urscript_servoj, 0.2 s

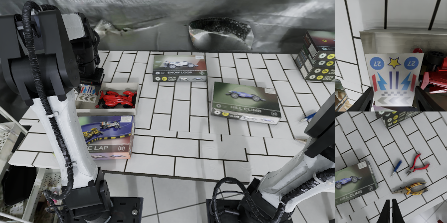R joints -42 88 95 -69 -5 -9, 279 -422 255, 42 -25 -87, -53 -85 -1, 4. L joints 13 119 96 -66 -14 10, 380 314 67, -4 23 -97, 4 -97 -23, 59. Camera -107 3 549, 63 3 -77, 3 -100 -2
servoj([-0.7344, 1.5380, 1.6621, -1.1965, -0.0911, -0.1572]) # right
rq_move(244) # right
servoj([0.2194, 2.0719, 1.6709, -1.1584, -0.2366, 0.1758]) # left
rq_move(94) # left

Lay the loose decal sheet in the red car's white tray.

rq_move(246) # right
servoj([0.2267, 2.0632, 1.6527, -1.1312, -0.2413, 0.2004]) # left
rq_move(122) # left
